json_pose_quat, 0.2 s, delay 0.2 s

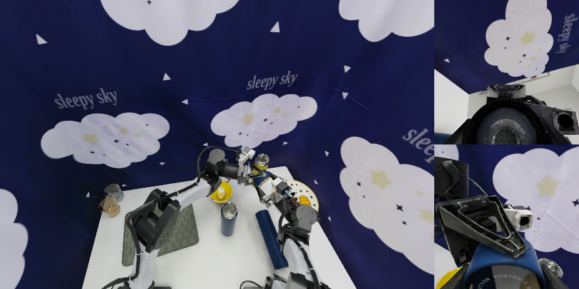R 325 -209 282, 82 55 16, 51 -83 24, 65. L 333 -206 284, -26 -97 4, -27 11 96, 65. Camera -59 -38 865, 70 0 -72, 0 -100 0
{"right": {"position": [0.325, -0.209, 0.282], "rotation": [0.132, -0.592, -0.262, -0.750], "gripper": 0.065}, "left": {"position": [0.333, -0.206, 0.284], "rotation": [0.720, 0.667, -0.191, 0.011], "gripper": 0.065}}

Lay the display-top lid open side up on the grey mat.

{"right": {"position": [0.324, -0.209, 0.284], "rotation": [0.130, -0.588, -0.264, -0.753], "gripper": 0.092}, "left": {"position": [0.333, -0.206, 0.283], "rotation": [0.720, 0.668, -0.188, 0.008], "gripper": 0.024}}
